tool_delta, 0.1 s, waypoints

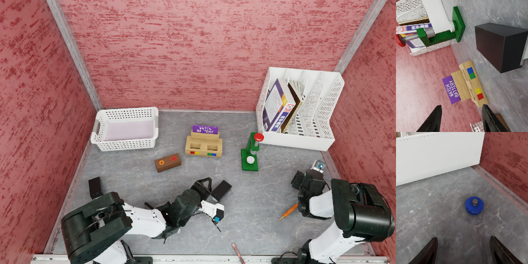R 493 851 467, 45 50 75, 86 0 -51, 68. L 49 779 392, 49 33 80, -38 91 -15, 49. Camera 884, 2 77 64, 100 -2 0

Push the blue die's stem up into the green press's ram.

R521514505499500500501 L500499501500500500501
